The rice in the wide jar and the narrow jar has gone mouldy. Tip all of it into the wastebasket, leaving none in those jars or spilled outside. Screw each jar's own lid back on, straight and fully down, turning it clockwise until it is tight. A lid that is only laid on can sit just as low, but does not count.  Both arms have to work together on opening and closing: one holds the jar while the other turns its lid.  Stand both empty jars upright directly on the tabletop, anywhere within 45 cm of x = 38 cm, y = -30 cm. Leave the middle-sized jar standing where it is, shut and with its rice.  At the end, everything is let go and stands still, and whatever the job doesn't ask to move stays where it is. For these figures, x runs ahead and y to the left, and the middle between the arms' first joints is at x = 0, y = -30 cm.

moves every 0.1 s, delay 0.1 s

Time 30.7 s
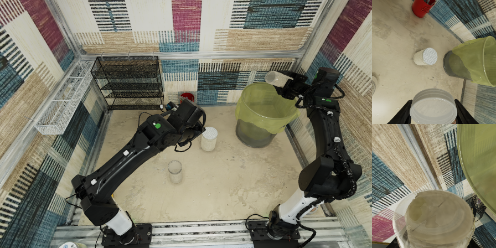C551 R600618414463520591466588467053 L510635357532572561577442528055

R516514513499505502490
R514514512507500481490
R512514511515494459490
R510514510521490441490
R510515510525488431490
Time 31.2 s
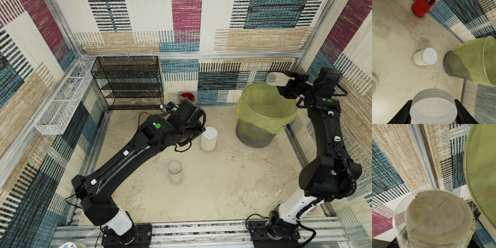C551 R602617415464519591484595474053 L510635357532572561577442528055

R509515510527487426490
R509515510528486423490
R509515510528486422490
R509516509528486422490
R509516509528486421490
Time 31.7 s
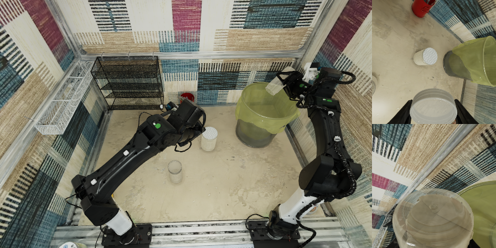C551 R601617414462518591558581509053 L510635357532572561577442528055

R509516509528486421490
R509517509519491443490
R508518509510495465490
R508519508503499483490
R508520508499501492490
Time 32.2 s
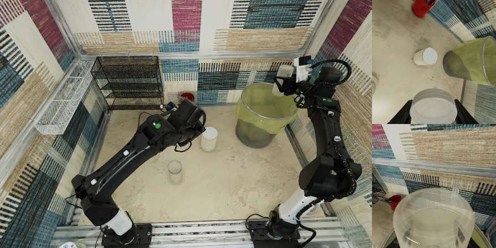C551 R600617414460518590592506540053 L510635357532572561577442528055

R508520508497502497490
R508520508496503499490
R508519508496503501490
R507517507496503502490
R505512504497502502490
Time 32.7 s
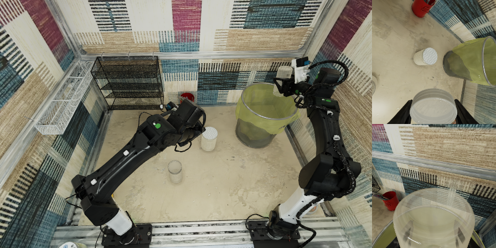C551 R601620415461520590592500540053 L510635357532572561577442528055

R502504501
hold
R499497499
R499497499
R499498499
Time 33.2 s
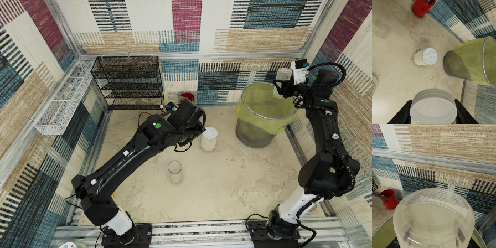C551 R603622416462522590592501538053 L510635357532572561577442528055

R499498499
R499498499
R499498499
R499498499
R499498499
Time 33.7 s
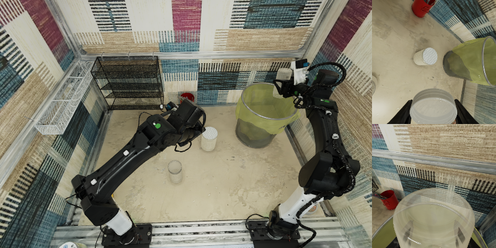C551 R603622416462521590592502538053 L510635357532572561577442528055

hold
R499498499492505521490
R499499499484510543490
R499499499478514561490
R499499499474516570490
R499499499473517575490
R499498499472517577490
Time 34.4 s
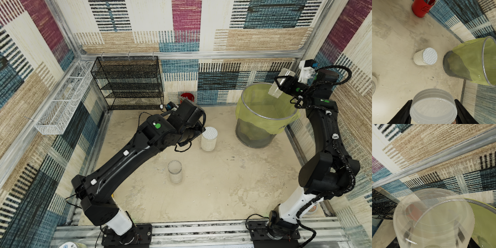C551 R603622417463520591584549523053 L510635357532572561577442528055

R484499496476510559490
R469500492482503541490
R471500492489499523490
R461499488491494515490
R458496485493493512490
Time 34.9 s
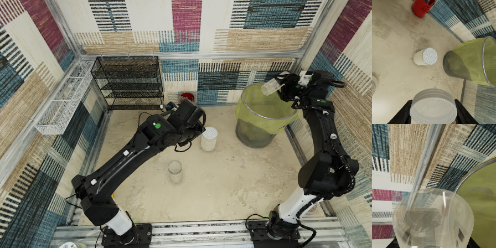C551 R598623417462521590534594492053 L510635357532572561577442528055

R451495482493491511490
R462495484495492508490
R462495484495492507490
R462498484493492508490
R455499482492491509490
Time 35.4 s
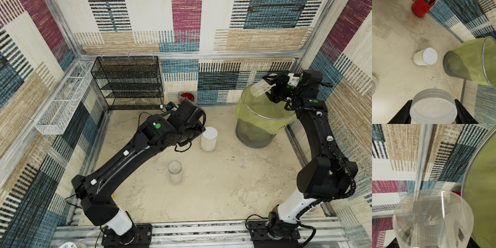C551 R586623414453522585524596488053 L510635357532572561577442528055

R462498484494492506490
R462498482494492506490
R462498481493492507490
R455500479492490508490
R464499482494492506490
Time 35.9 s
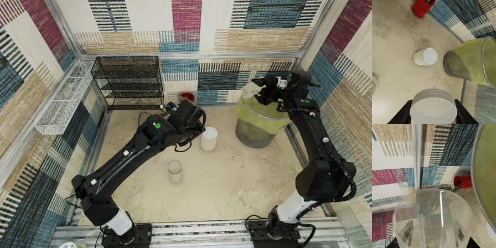C551 R572624410444525579517597481053 L510635357532572561577442528055

R465500481493492506490
R464500480493492506490
R456501477491490507490
R465499480494491506490
R467501479493491506490
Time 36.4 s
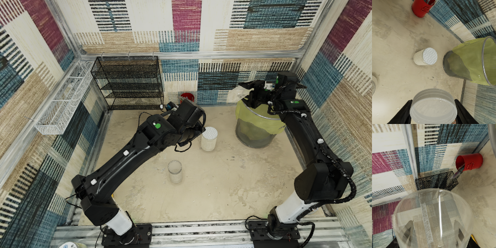C551 R556626404433527569510596473053 L510635357532572561577442528055

R466503478491491506490
R459504476490490507490
R465502478493491505490
R468506478491491505490
R469508478490491506490
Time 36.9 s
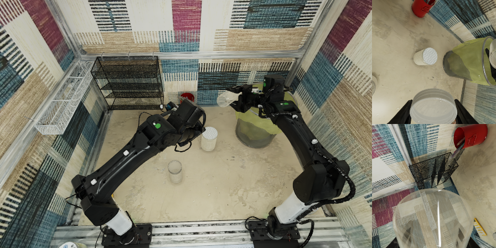C551 R543628399425529559507593463053 L510635357532572561577442528055

R464509475489490506490
R459514472487488506490
R460516472487488506490
R466516475487489506490
R468522475486490505490
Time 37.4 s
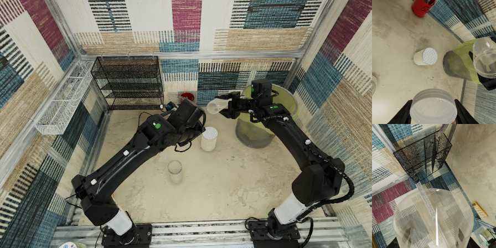C551 R531633392417531547505587452053 L510635357532572561577442528055

R468524475485489505490
R471523478486490505490
R473527477485490504490
R474532477484490504490
R477532479485490503490
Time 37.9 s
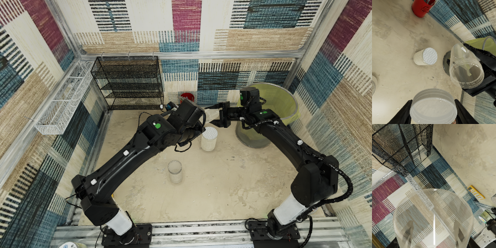C551 R521642383412533533506578437053 L510635357532572561577442528055

R480531480485490503490
R483528481486491503490
R486523483488492503490 L502504503
R487520484490493502490 L504508507
R490513489493495502490 L507515513
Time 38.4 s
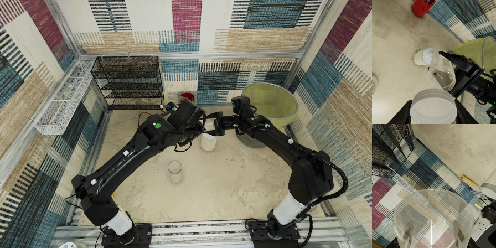C551 R515653376408536518510565424053 L510635357532572561576442528055

R493508492496496501490 L508521517
R494505494497496501490 L508523515
R494504495498496501490 L506522515502505507490
R494504495498496500490 L505518514505510510490
R495505496499497500490 L503514512505510510490
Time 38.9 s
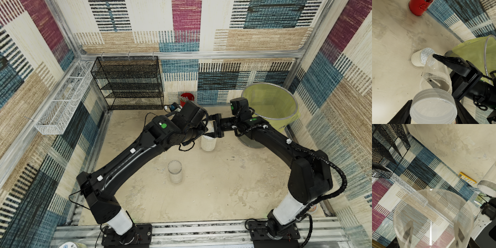C551 R514655375408535516510562422053 L513639360533572561577442527055

R495504496499497500490 L503514512506513513490
R497501497 L503514511506515515490
R499500498 L502514509505512513490
L501514509506514514490
L501514509507516515490
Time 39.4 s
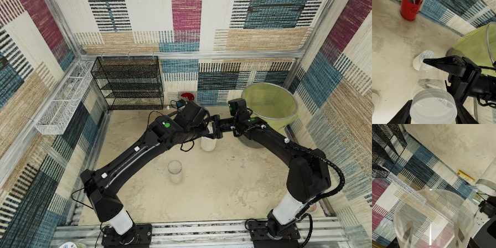C551 R513656374407535513512561421053 L515642363533572562587452509055

L501513509505512513490
R500497500 L502513510506513513490
R500496500 L503514511507515515490
R500495500 L503513511506512512490
R500495500 L503513510504508508490
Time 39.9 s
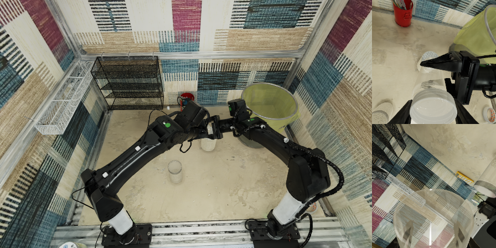C551 R513657374408536512513560421053 L515643363533572561593464492055

R499495499 L503513509502504505490
R499495499 L502513509501502503490
R498495498 L502512509
R498495498 L502511509
R498495497 L503508508
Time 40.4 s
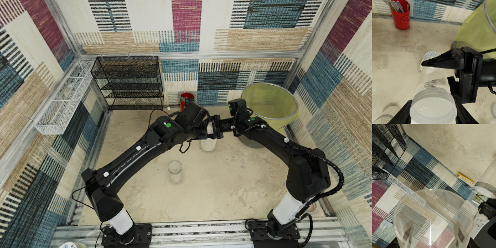C551 R514657375408536513512560421053 L515644363532572561594471485055

R499498499 L503503504
R499498498 L502502502
R498498498 L502502502
R498498498 L502502502
R498498498 L502502502
R499498498 L502502502
R499498498 L502502501
R499498498 L502502501
R498498498 L501502501
R498498497 L501502501
R498498497 L501502501
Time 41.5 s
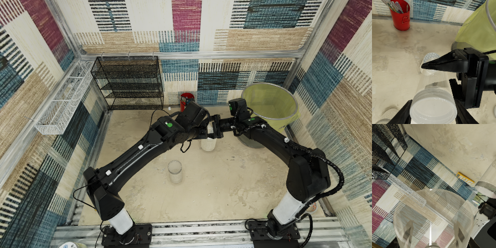C551 R514657375408536514512561421053 L516646365532572562594471484055

R498498497 L501502501
R498498497 L501502501
R498498497 L501502501
R498498497 L501502501
R499498498 L501502501
R498498497 L502502500507516514490
R498498497 L502502500515532528490
R498498497 L502502500521545540490
R498498497 L502502500524552546490
R498498497 L502502500526556550490
R498498497 L502502499527558551490
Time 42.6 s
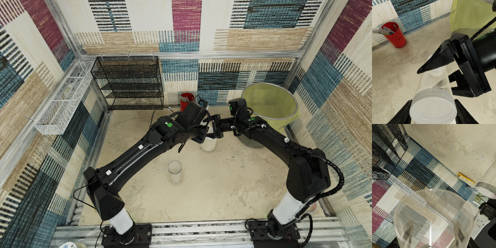C551 R514657375408536514512561421053 L516646365533571562583509446055

R499498496 L502502499527559552490
R498498496 L502502499528559553490
R498499496 L501502499520543539490
R498499496 L501502499513528525490
R498499496 L501502499507515514490
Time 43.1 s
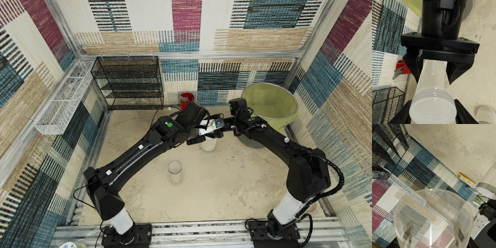C551 R514657376408536515512562422053 L515647364533571562520559422055

R498499496 L501502499504509509490
R498499495 L501502499502505506490
R498500495 L501502499501505505490
R499500494 L501503498501505505490
R499500494497498500490 L501503498501505505490
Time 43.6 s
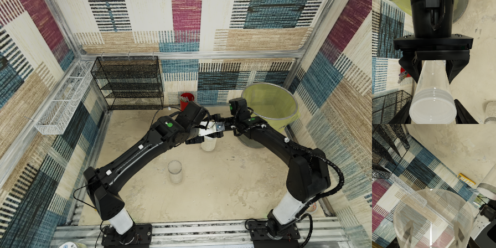C551 R514656376408536515511563423053 L515647365533571562512562423055

R499501494497498500490 L501503498501505505490
R499501494497498500490 L501503498501505505490
R499501494497498500490 L501503498501505505490
R499501494497498500490 L501503498501505505490
R499500494 L501503498501505505490
R499500494498499500540 L501503498501504505490
R499500495498499500540 L501503498501504505490
R499501496498499500536 L500502498501504504490
R510507514500507497500 L495496494
R511508519501508497500 L497489492
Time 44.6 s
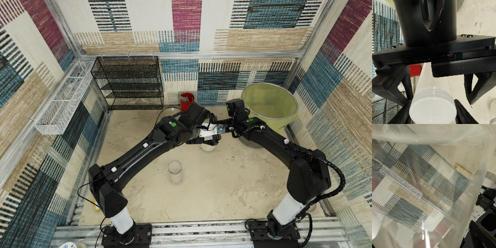C551 R510654370406533506516561422092 L516650366531572562505563423055

R510508518501508497500 L498488493500500497490
R509508517501507497500 L497489493500500497490
R506508514502506497500 L496489494
R517502509501505497500 L496490495
R529496503501503498500 L497494496
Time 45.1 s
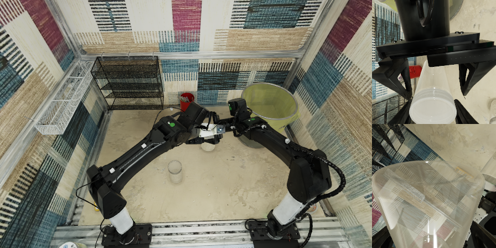C551 R512654372406533509514561422094 L516649366532572561504564423055

R540490499 L498504494497498501490
R544483492 L498510491494497502490
R541478485501496500500 L497513488493497503490
R535482472499494500500 L497519482490496504490
R530488460496493499500 L497524477487496505490
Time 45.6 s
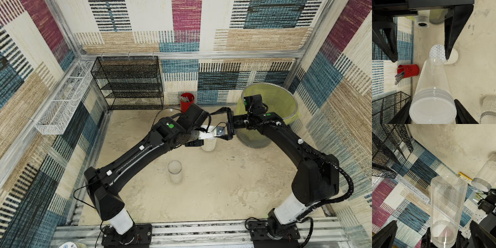C551 R529650376408536517509562422094 L515649361532574559506560420055

R525494453493492498500 L496528474486495506490
R526495453493493498500 L495531471484495507490
R530496455493495498500 L495535470483495507490
R531496458493496499500 L495537470482495508490
R528495463495497499500 L494542467481495509490
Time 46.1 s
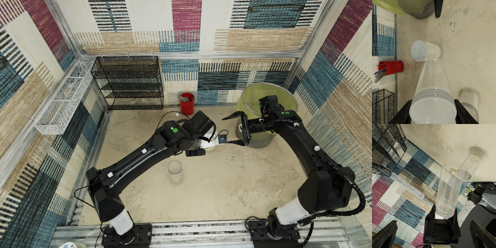C551 R542648365409540513514558419094 L515655350527583548507548413055

R523494468497497500500 L494546465479495510490
R516495474498497501500 L494544470481495510490
R507495480498496502500 L494546471480495511490
R500495485498496503500 L494549470479494513490
R497495488498496503500 L494544475482495512490
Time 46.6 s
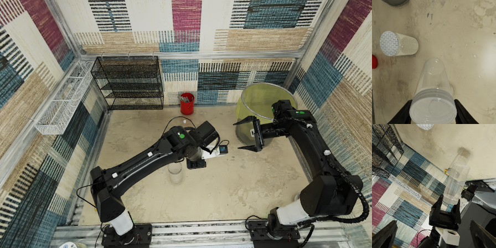C551 R550647358411543513515556418094 L514664338521592532509531405055

R497496491498497503500 L493547476481495513490
R497496492498498503500 L491547477480494514490
R497496493498498503500 L492540482483495512490
R498497494498498503500 L492542484483495513490
R498497495 L491539487484496513490
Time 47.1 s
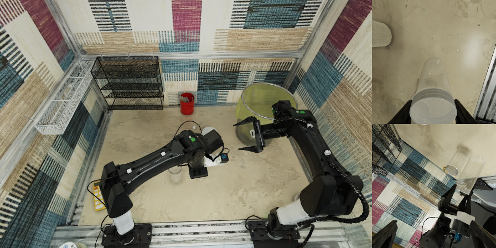C551 R550646356410542511516556418094 L514676331511598515513514402055

R499498498 L491539488484496513490
L491534491486497511490
L491530493490498509490
L490526495493498507490
R500502501 L490526496494499507490
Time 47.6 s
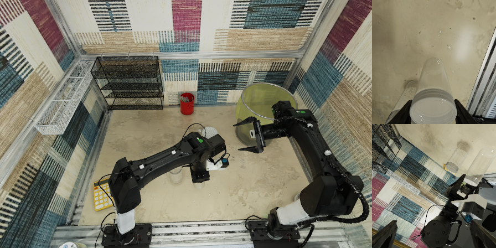C551 R550645355409541510516556419094 L514683328505600504515504401055

R500502501 L492525498495499506490
R500502501 L493523500496499505490
R500502501 L493524500496499505490
R500502501 L492524500497499506490
L493521500497499505490
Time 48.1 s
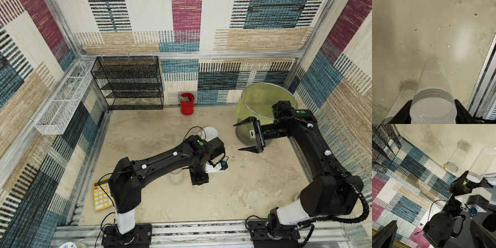C551 R550645355409541510516556419094 L514688327503600503515502401055

R500502500 L493518500497499505490
L492515500497499505490
L492514500496499506490
L491514499496499506490
L491513499496499506490
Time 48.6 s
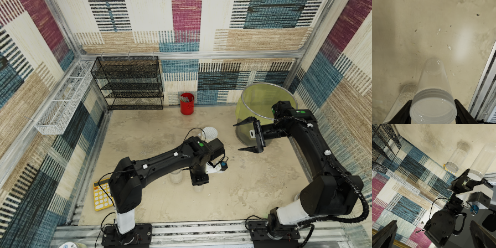C551 R550645355409541510516556419094 L514690328504600503516502401055

L493510498497500505490
L495505498498500503490
L497502498
L498500499
hold
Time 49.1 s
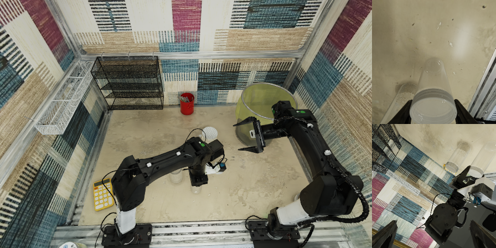C551 R550645355409541510516556418094 L512693327500600500516500401055

hold
hold
hold
hold
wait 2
L501499500501500499524
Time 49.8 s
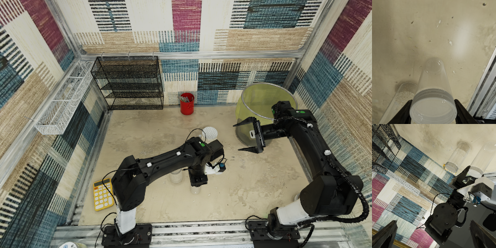C551 R550645355409541510516555418094 L512693327499600500516500401055

L501499500501500499524
L501499500501500499521
hold
hold
hold
L500492500
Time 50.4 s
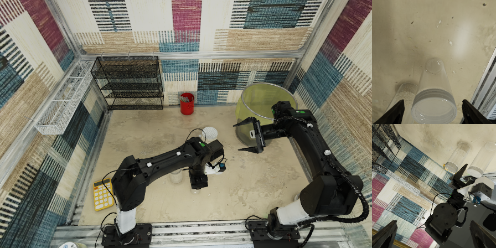C551 R550645355409541510516555418094 L512693327499600500516500401077

L500485500
L500473500
L501462501
L498466511501497498516
L493476520500493498516
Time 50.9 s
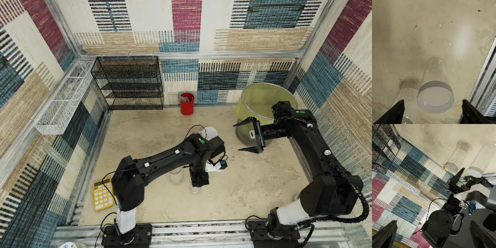C551 R550645355409541510516555418094 L513686328501600501517501401081

L490487531500488497509
L493491539501486495500
L499493538501486494500
L506494539502486493500
L511495541503486492500
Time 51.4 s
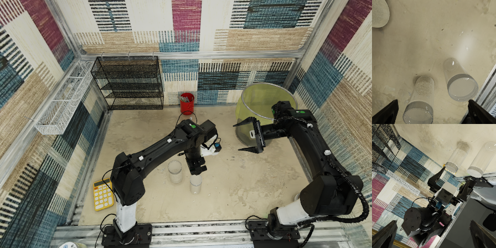C551 R550646355409541510516555418094 L510681342506600504532502405093

L513495540504487491500
L516496542505486490500
L519496543506486490500
L521496543507487490500
L524498544507486489500
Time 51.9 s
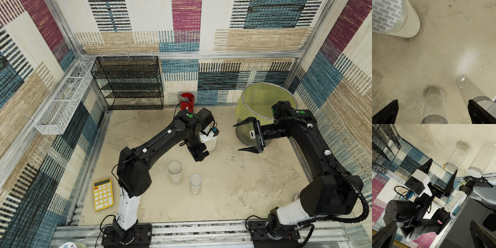C551 R550646355409541510516555418094 L513679355513599510546503411093

L525499544508486488500
L526498544508486488500
L528499545508486488500
L530499546508486488500
L528501543508486488500
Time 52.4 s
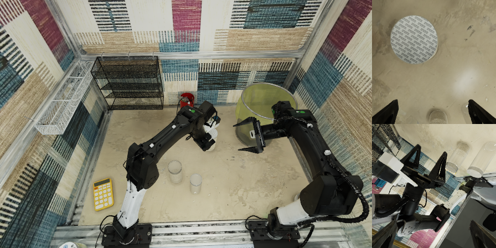C551 R550646355409541510516555418094 L521680370521596521560504420093

L521501533507489491500
L517500528506490492500
L517498527506491492500
L517498528506492492500
L514500526506493493500
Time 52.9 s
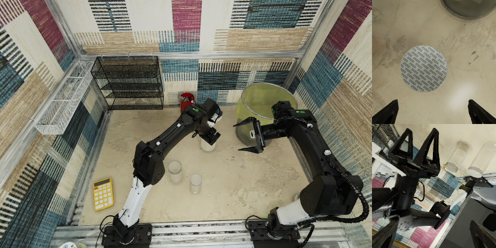C551 R550646355409541510516555418094 L528682380527592528569501428093

L512501523505493494500
L510500521505494495500
L510498520505494495500
L510498520505495496500
L509498520505495496500
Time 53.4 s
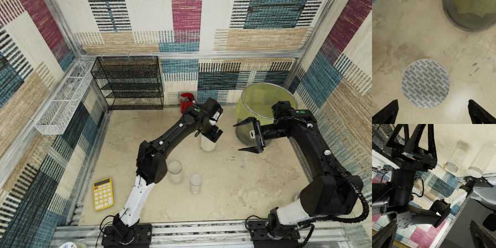C551 R550646355409541510516555418094 L532683385530590532574499432093

L508499518505495497500
L505500515504496498500
L504499513504497498500
L504497512504498498500
L503497511504498498500
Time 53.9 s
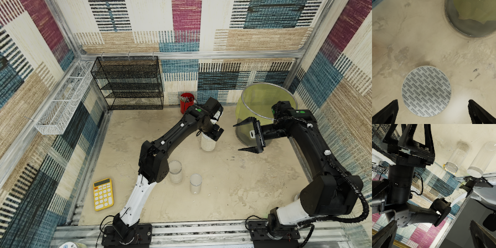C551 R550646355409541510516555418094 L534683387531589534575499434093

L503498511504498498500
L503498511504498498500
L502498509503498499500
L501500506
L501501504
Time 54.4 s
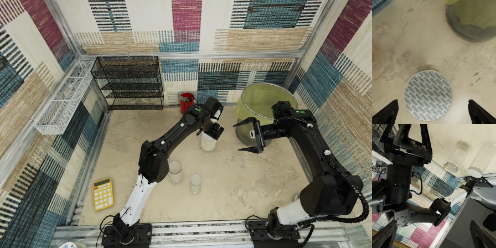C551 R550646355409541510516555418094 L534682389532588536576499435093

hold
hold
hold
hold
hold
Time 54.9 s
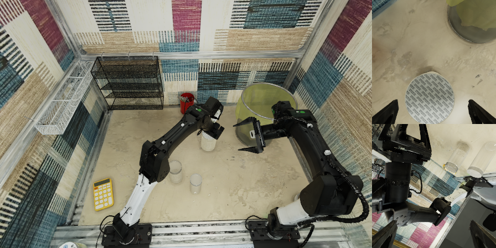C551 R550646355409541510516555418094 L534683390531587537577500436093

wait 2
L499507502
L498512505499499501500
L498515507
L498519504498499502500
L499517502497500502500
L500514500
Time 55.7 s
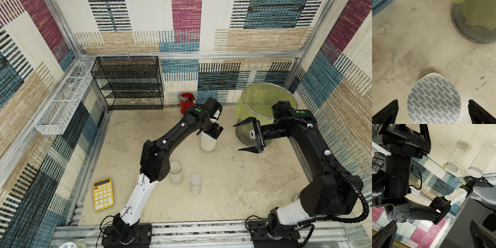C551 R550646355409541510516555418094 L534686392530588537577500437093

L501513499498500502500
L500512498
L500512498498500502500
L500511498
L500511498
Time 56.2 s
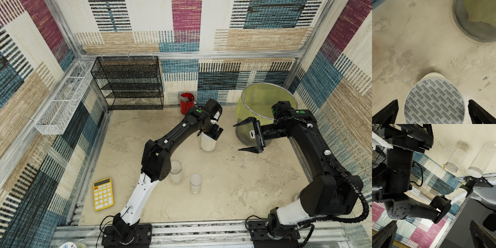C551 R550646355409541510516555418094 L534689393529589536578500437093

L500508498
L500506498
L500504498
L500504498
L500504498
L500504498
L500504498
L500504498
L500504498
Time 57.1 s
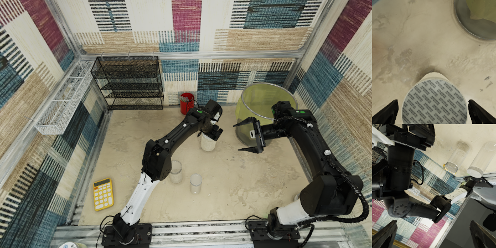C551 R550646355409541510516555418094 L534691393528589535578500437093

L500502499
hold
hold
hold
hold
